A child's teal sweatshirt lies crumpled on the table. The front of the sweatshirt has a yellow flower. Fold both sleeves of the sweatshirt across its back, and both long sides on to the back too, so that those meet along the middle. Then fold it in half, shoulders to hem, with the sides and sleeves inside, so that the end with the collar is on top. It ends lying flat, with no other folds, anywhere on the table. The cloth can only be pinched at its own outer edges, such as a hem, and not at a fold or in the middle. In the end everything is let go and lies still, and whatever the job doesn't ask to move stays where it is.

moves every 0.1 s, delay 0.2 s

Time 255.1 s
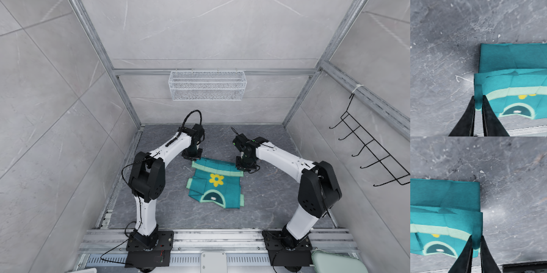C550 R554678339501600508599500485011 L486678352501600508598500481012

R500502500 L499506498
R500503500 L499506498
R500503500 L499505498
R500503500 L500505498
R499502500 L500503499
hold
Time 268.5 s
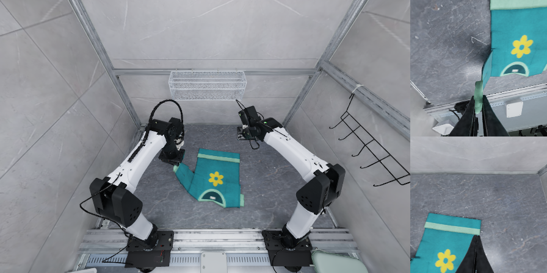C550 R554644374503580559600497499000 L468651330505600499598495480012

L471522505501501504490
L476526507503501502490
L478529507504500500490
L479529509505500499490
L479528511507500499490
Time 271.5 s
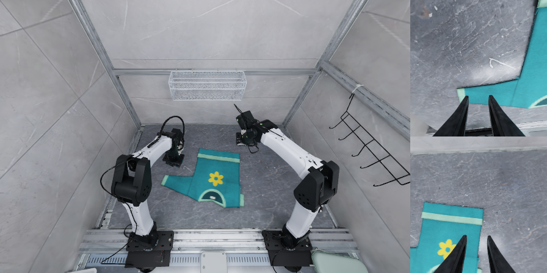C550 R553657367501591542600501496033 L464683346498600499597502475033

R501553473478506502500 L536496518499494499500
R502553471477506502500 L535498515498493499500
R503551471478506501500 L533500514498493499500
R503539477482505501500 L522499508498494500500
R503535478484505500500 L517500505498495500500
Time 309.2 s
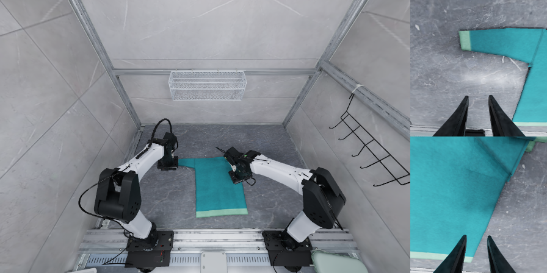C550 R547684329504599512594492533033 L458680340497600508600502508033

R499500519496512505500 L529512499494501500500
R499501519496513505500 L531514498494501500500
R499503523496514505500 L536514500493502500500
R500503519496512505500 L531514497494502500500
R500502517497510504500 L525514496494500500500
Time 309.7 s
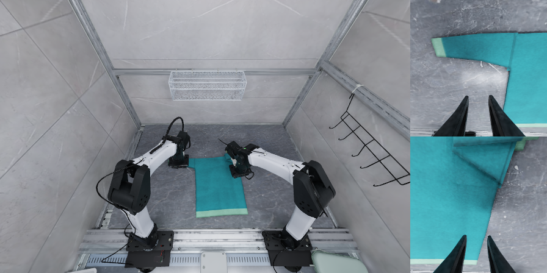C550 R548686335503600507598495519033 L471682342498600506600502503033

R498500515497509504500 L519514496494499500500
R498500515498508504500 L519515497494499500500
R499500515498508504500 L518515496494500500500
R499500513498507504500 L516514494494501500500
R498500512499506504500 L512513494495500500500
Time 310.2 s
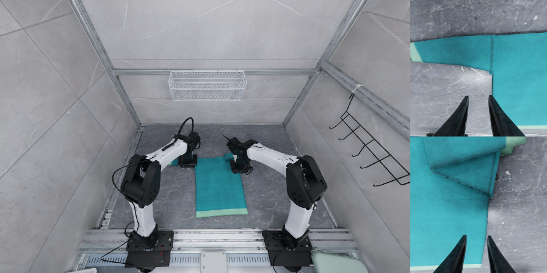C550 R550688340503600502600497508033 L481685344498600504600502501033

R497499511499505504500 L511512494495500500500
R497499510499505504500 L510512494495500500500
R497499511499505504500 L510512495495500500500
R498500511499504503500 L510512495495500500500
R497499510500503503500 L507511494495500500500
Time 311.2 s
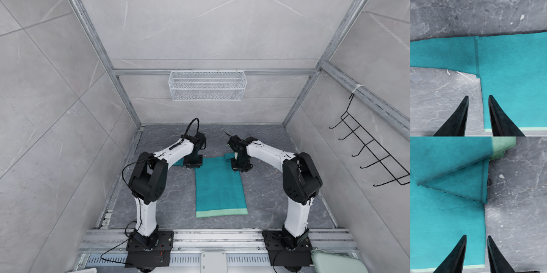C550 R551689342502600499600498500033 L487687345499600502600501501033

R497499506501501503500 L501508494496500501500
R497499505 L500506495497500500500
R497500503 L500503497
R498500502
R499500502
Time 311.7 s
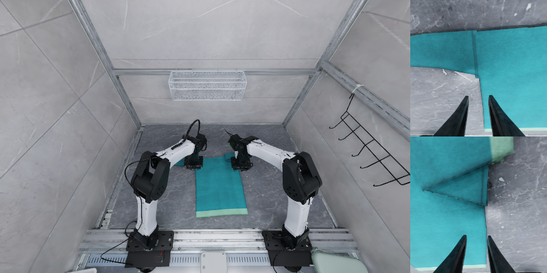C550 R550688344500600498600500498033 L488689343499600499600501500033

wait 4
R502502501500498500500 L500502498500499501500
R503505501500496500500 L502505496500497501500
R503507501500495500500 L503507495500496501500
R503509500499494499500 L503509494500496500500
R504510499499493499500 L504509496500495500500
R505512497499492499500 L504508497501495500500
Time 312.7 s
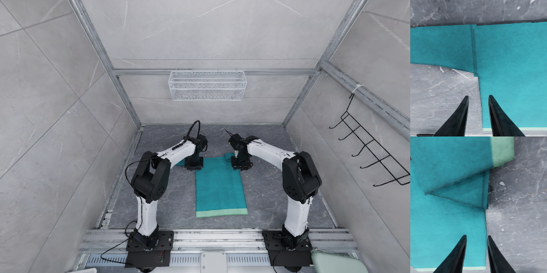C550 R551689345499600500600501501033 L489690341498600497600502503033

R506511497499492499500 L506508498501495500500
R507512496499492499500 L506509497501495500500
R506511496498493499500 L504508498501495500500
R505512495498495499500 L502510499501497500500
R503513494498497499500 L501511500
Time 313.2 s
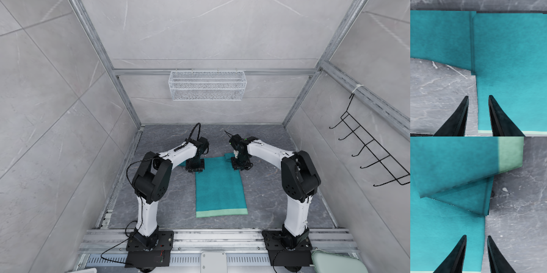C550 R551691346499600500600501507033 L490692340498600497600502508033

R503514494498498499500 L501512501
R503515493498498499500 L501513502
R503515494498498499500 L501514501
R503515493 L501514501
R502515494 L501513501
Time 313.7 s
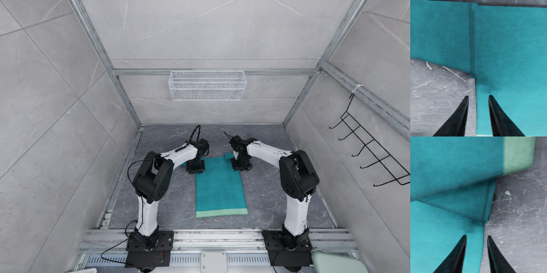C550 R552695346499600500600501509033 L490695339498600497599502510033

R502515494 L501513502
R502513494 L501511501
R500500500500500500500 L500500500
hold
L500499500
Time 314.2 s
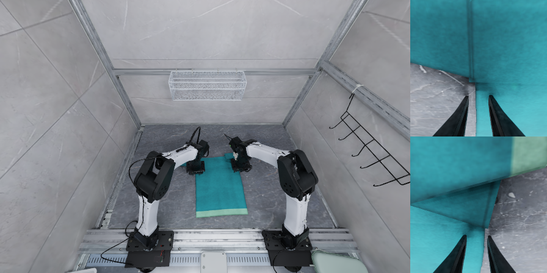C550 R552697346499600500600501509033 L490697339498600497599502510033

hold
L500498501
L500497501
L500496501
L500495501
L500494501
L500493501
L500492501
L500492501
R500504499 L500492501
R500506499 L500492501
R501509499 L500492501
R501512498 L500492501
R501515498 L500493501
R500500500 L500500500500500500500
L500500500
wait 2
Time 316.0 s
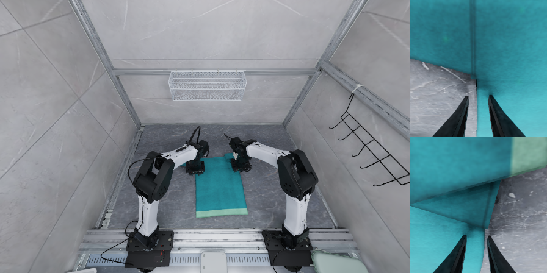C550 R552697346499600500600501509033 L490697338497600496599503510033

R500501500500500500466 L500502500500500500466
R500502500500500500466 L501503500500500500466
R502502500500500499486 L501503500500500500488
R502502499500500499489 L501503500500500500489
R501502499500500499489 L500503500500500500489
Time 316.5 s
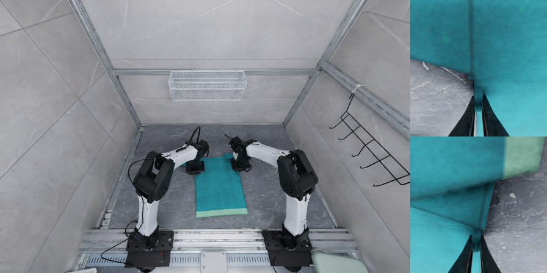C550 R551697347498600500600502509011 L490697338497600496599503510012

R501502499500500499489 L500503500500500500489
R502502499 L500503500
R501502499 L500503501
R501502499 L500503500
R502502499 L500503500
R502502499 L500503500
R501502499 L500503499
R501502498 L499503499
R501502499 L499502499
R501502499 L499502499
R501501498 L499502499
R501501498 L499502499
R501501498 L500502499
R501501499
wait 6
R504487504506500500490 L495488509507500500490
R507474510512501500490 L491475518514501500490
R509460516518501500490 L487462526521502500490
R508448524523501502490 L485450534526502500490
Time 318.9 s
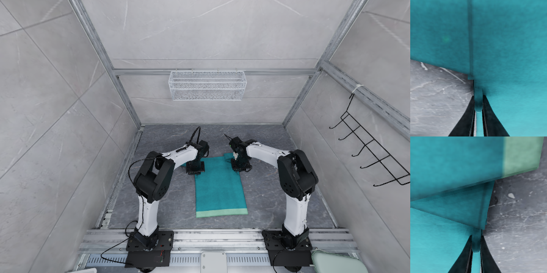C550 R552697346499600501600501509011 L490697339497600497599503510012

R504437532528501503490 L487443541530502500490
R501434537530501504490 L487442545531502500490
R498435540530501503490 L488445546530501501490
R497438541530501503490 L489445546530501502490
R496437542531501503490 L490443547530501502490
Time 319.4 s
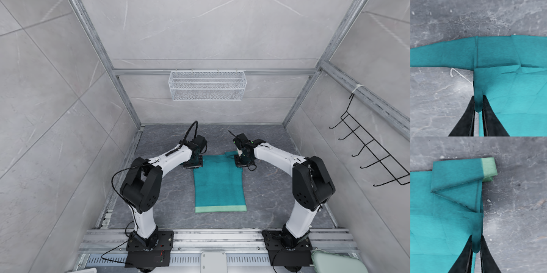C550 R555683353500597525600498508011 L487683349498597525600500507012

R494431545533501504490 L491438549532501501490
R495440536527500504490 L492446541526500500490
R495450526520500504490 L493455531520500500490
R496460518515500504490 L494464522515499500490
R496463515513500504490 L495467519513499499490
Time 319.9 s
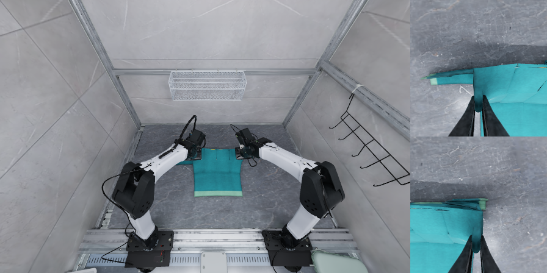C550 R555674362501589545600496506011 L486674358497589545600501505012

R496463514512500504490 L495468518512499498490
R495464513512500504490 L496468517512499498490
R495467512511500504490 L496471515511499498490
R496474511509500503490 L498478511508499499490
R497485507505500502490 L499488507504499499490
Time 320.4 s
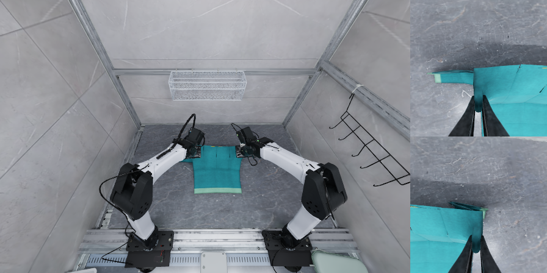C550 R555669364500587550600497506011 L485670361497586550600501505012

R498497503 L500498503
R499502500 L500503500
R500503499 L500504499
R500503499 L501504499
R500503499 L501504499
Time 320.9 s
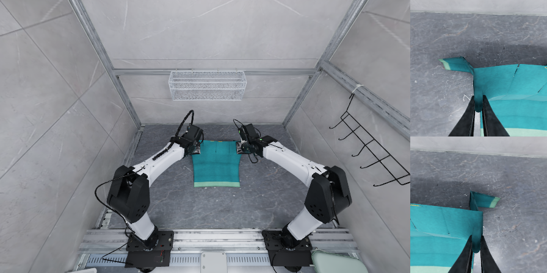C550 R555663367498583556600499506011 L484665364497583556600500506012

R500503499 L501504499
R500503499 L500504499
R500503499 L500504499
R500503499 L500504499
R500503499 L500504499
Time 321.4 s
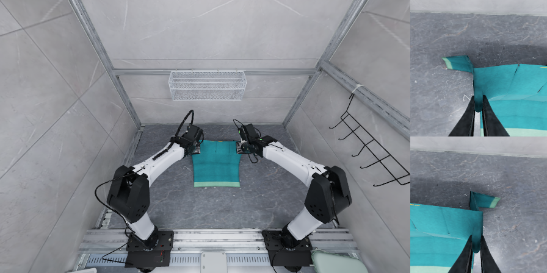C550 R555663367498583556600499506011 L484665364497583556600499506012

R500503499 L500504499
R500502499 L500504499
R500503499 L500504499
R500502499 L501503499
R500502499 L500502498
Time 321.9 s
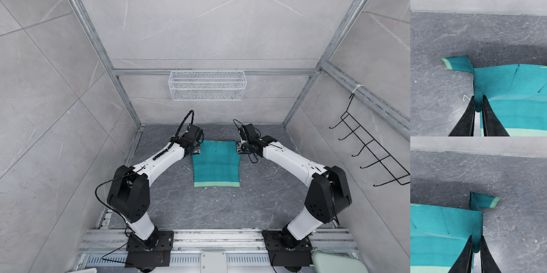C550 R555663367498583556600499506011 L484665364497583556600500506012

R500502499
R500502499
R500502499
R500502499
R500502499
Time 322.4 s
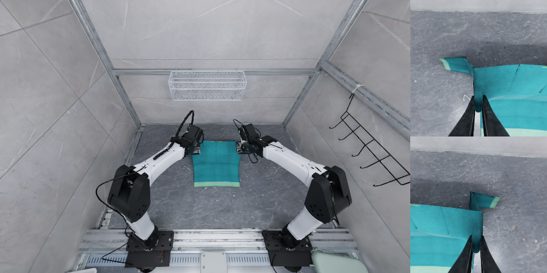C550 R555663367498583556600499506011 L484666364497583555600500506012

R500502499
R500502499
R500502499
R500502499
R500502499
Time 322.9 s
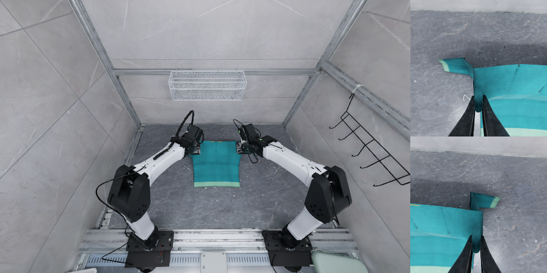C550 R555663367498583556600499506011 L484666364497583555600500506012

R500502499
R500502499
R499507494491500500490 L500505496492501500490
R499513489483501499490 L499511491484501500490
R498514484477502499490 L499514488478502500490
R498513479474502500490 L498517484474502500490
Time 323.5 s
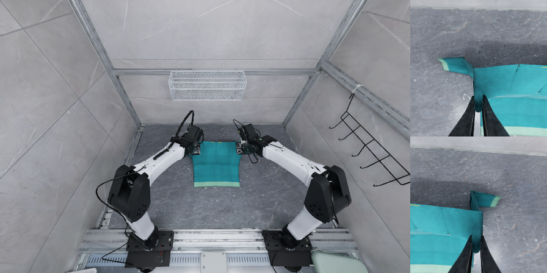C550 R554665366498586551600498507011 L484666363498586551600500505012

R501509470474502500490 L498516474473502500490
R503507464475502500490 L499512466474502500490
R505503458476503500490 L499508459475502501490
R505500457477503500490 L499504457477501501490
R504499467483502500490 L499504467483500501490
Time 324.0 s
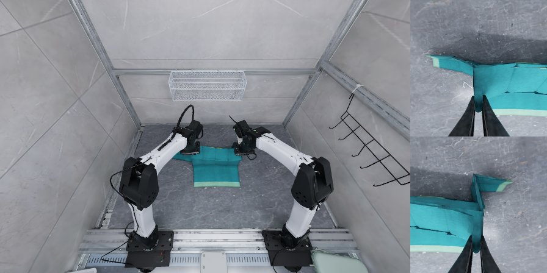C550 R552669358499597525600499507011 L484669357499597526600500504012

R503500469486502500490 L500505468485500501490
R502500471488502500490 L500504470487501501490
R502499471489502500490 L501503471488501501490
R503498477491502500490 L501502477490501501490
R503498477492501499490 L501501478491501501490
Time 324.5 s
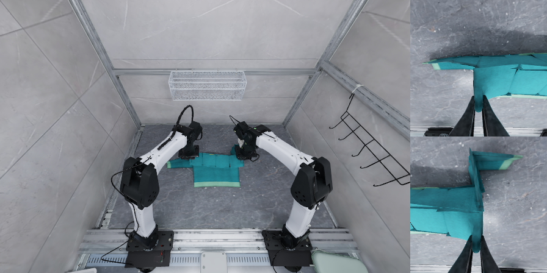C550 R553669350499599510600500505011 L483669348499599511600501505012

R502497478492501499490 L501500478492501501490
R502497477492501499490 L502500479493501501490
R502496477493501499490 L502500479493501501490
R502496478493501500490 L501499478493501501490
R502496477493500500490 L500499478493501501490
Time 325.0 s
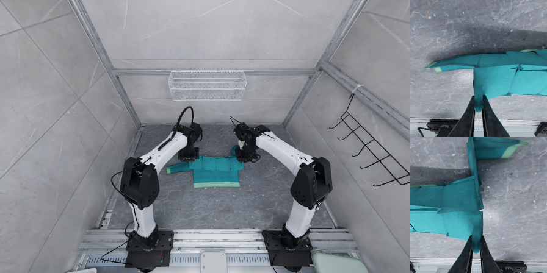C550 R553669346499600505600501504011 L483669344499600505600501505012

R502495478494500500490 L500499478493501501490
R502494481495500500490 L500499481494501501490
R501492484497501500490 L500498484495501500490
R501491487 L499498486496501501490
R502491487 L499498486497501501490
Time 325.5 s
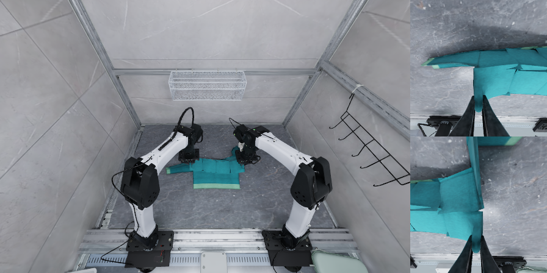C550 R554670343499600501600501504011 L484670342499600501600501505012

R502492487 L499498487497501501490
R502492488 L499497489497501501490
R502493490 L500497493
R501496493 L500498496
R501499496
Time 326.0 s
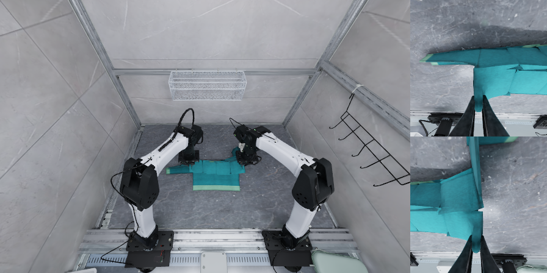C550 R554669341499600500600501504011 L484670339498600499600502505012

R501501498
hold
hold
hold
hold
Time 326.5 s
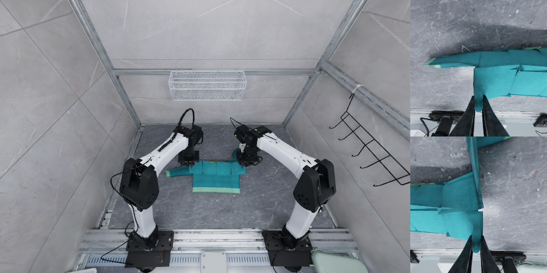C550 R554668340499600499600501503011 L483669338498600498600502504012

hold
hold
hold
hold
hold
hold
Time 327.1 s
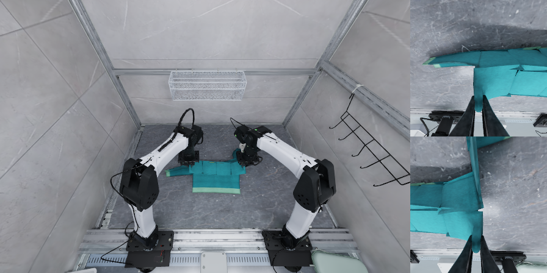C550 R554668340499600499600501503011 L483669338498600498600502505012

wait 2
R500489500 L500488500
R500478499 L500477500
R499467499 L500467499
R499461499 L499465497
R500473497 L497478493
R501486495 L496492492496500502490
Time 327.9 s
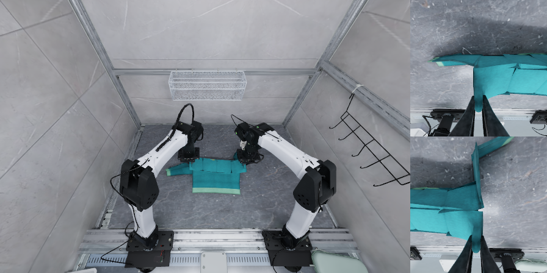C550 R554660341498600501600502503011 L484660340500600501600500505012

R501496495497499498490 L496501493496500502490
R500497498 L498503496497500501490
R499498501 L499503498
R498498502 L499503499
R498499502 L499502499
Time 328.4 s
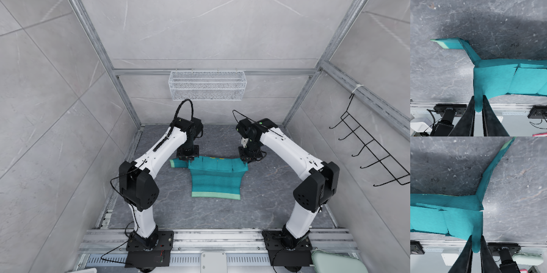C550 R554657339499600499600501504011 L484657338499600499600501504012

R499501502 L499503499
R500503501 L500502500
R501504501 L500502500
R501502501 L500502500
L500502501
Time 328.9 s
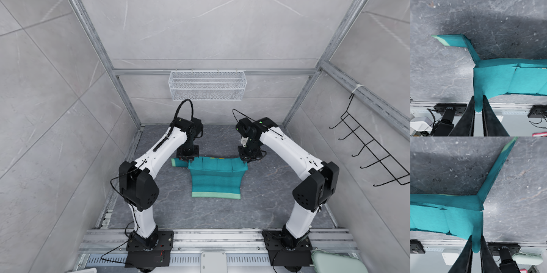C550 R554656339499600499600501504011 L484657338499600499600501504012

L500502501
L500502501
L500502501
L500502501
L500502501
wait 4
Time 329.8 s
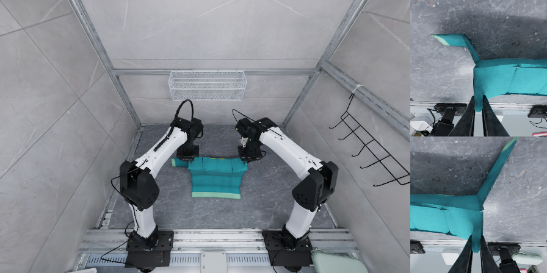C550 R554657339499600499600501504011 L484658338499600498600501504012

hold
R500501488 L500500488
R500502476 L500501476
R500502465 L500502465
R499496461502501502490 L501496462503500499490
R498494463504502503490 L502493465505499498490
R499498464504503502490 L501496466505498498490
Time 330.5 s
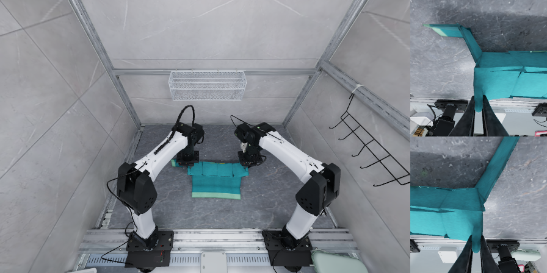C550 R554660332502600495600499506011 L483661330496600494600504503012

R498499476503503502490 L501499478504498498490
R498502479502503502490 L500502481503497498490
R499503481502503502490 L500503483503497498490
R499505477502503501490 L500504480503498498490
R499501483502503502490 L501500485503499498490
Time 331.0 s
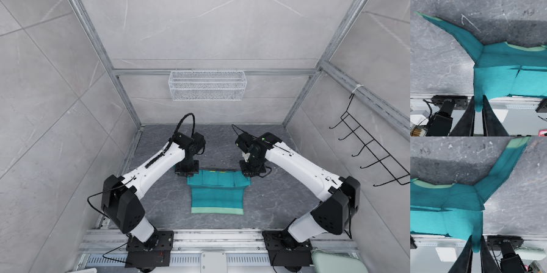C550 R554660320501600497600499506011 L483661318497600496600503503012

R498500487502503502490 L501499489504498498490
R499501489502503502490 L501500490503498498490
R500502487 L500502488502498499490
R500502487 L500501489
R500501488502502502490 L500501490503499499490
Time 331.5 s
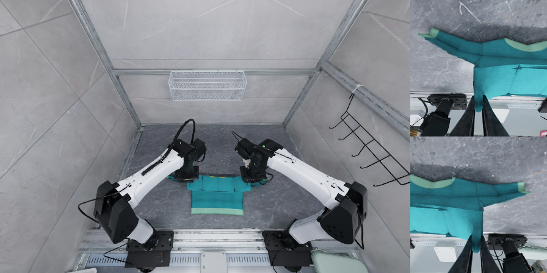C550 R554662315501600497600499505011 L484662313497600496600503503012

R499501488 L500501490503499498490
R499501488 L499501490503499498490
R499500491 L499499493503499498490
R500500493 L500499496
R500499495 L500499498
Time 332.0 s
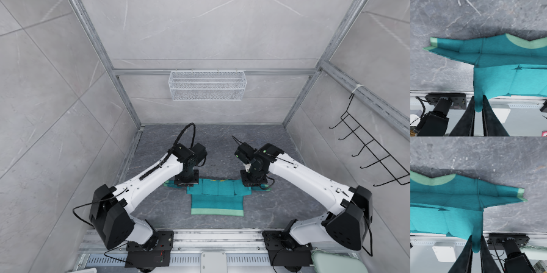C550 R554663311501600498600499505011 L484664309497600497600503503012

R500499496 L500499498
R500499496 L499499498
R500499496 L499499497
R500499496 L499498498
R500499498
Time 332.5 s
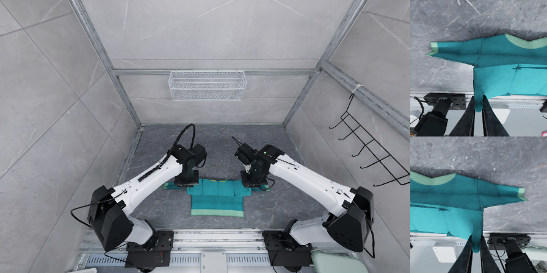C550 R554663311500600498600500505011 L484664309498600498600502503012

hold
hold
hold
hold
hold
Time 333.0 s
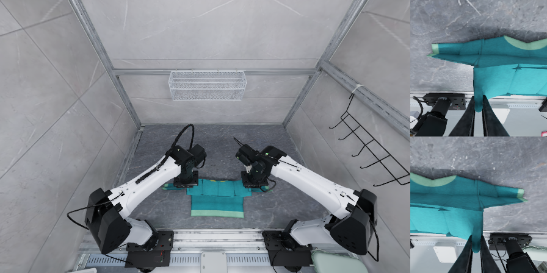C550 R554662310499600499600501504011 L484663308499600499600501504012

hold
hold
hold
hold
hold
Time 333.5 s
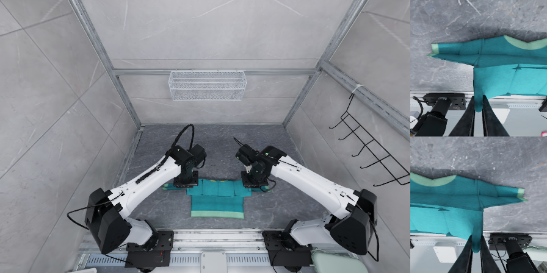C550 R554662310499600499600501504011 L484663308499600499600501504012

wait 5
R500514504 L500514505
R500528509 L500528509
R500529523 L500529523
R498523538 L502523538
R497513536 L502514538
R495507541502498501490 L503508542
R495503543503497501490 L503504544
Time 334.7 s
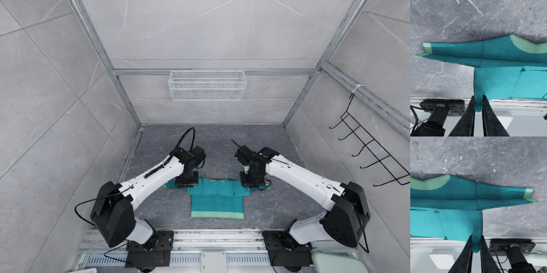C550 R555672315501600497600499502011 L483672313497600497600503505012

R497502539502498501490 L503503539
R499504540 L501505541
R499502542 L501504542
R499501537 L500502537
R500503538 L499503538
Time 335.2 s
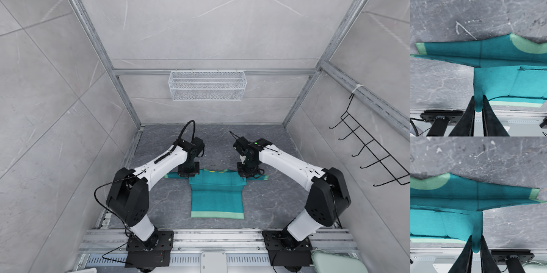C550 R553674331499600498600501502011 L484674329499600499600501505012

R501503538 L498504539
R500502535 L498503536
R502503536 L496505537
R503503537 L496504537
R502502534 L497503533
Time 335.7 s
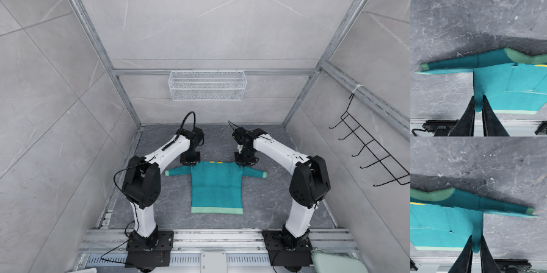C550 R553675344499600499600501503011 L485675342499600500600501505012

R503504535 L496505535
R504504535 L495505536497501501490
R503503531 L495505531497501501490
R504507517 L494509517497500501490
R505509500497498498490 L493511500496501501490
